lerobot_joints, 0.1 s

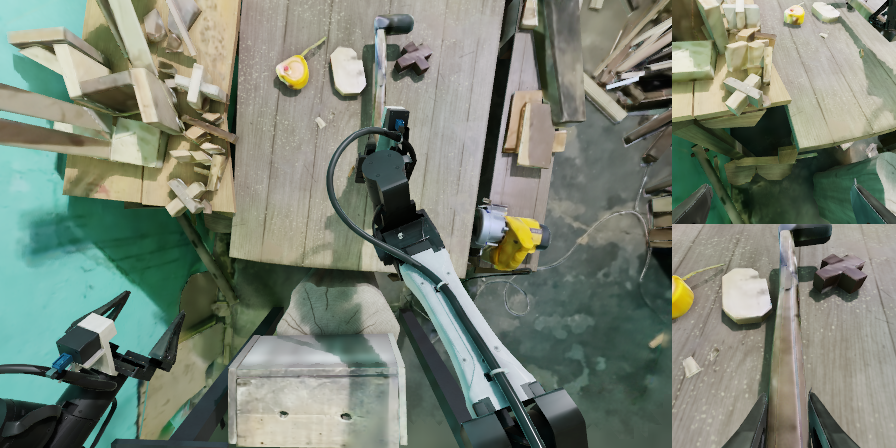R joints 22 157 112 7 15 19, 631 -90 -64, 79 4 -61, -2 -99 -10, 26. L joints 8 77 25 10 23 19, 336 286 66, 74 -28 -62, -35 -94 0, 92. Camera 492 -31 500, -5 4 -100, 0 -100 -4
{"right_j1.pos": 22.1, "right_j2.pos": 157.3, "right_j3.pos": 111.6, "right_j4.pos": 6.7, "right_j5.pos": 15.4, "right_j6.pos": 18.9, "right_grip.pos": 28, "left_j1.pos": 8.3, "left_j2.pos": 76.8, "left_j3.pos": 24.8, "left_j4.pos": 9.9, "left_j5.pos": 22.6, "left_j6.pos": 18.9, "left_grip.pos": 100}

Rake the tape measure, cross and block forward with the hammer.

{"right_j1.pos": 22.1, "right_j2.pos": 157.6, "right_j3.pos": 112.6, "right_j4.pos": 6.7, "right_j5.pos": 20.1, "right_j6.pos": 19.3, "right_grip.pos": 0, "left_j1.pos": 8.3, "left_j2.pos": 76.8, "left_j3.pos": 24.8, "left_j4.pos": 9.9, "left_j5.pos": 22.6, "left_j6.pos": 18.9, "left_grip.pos": 100}
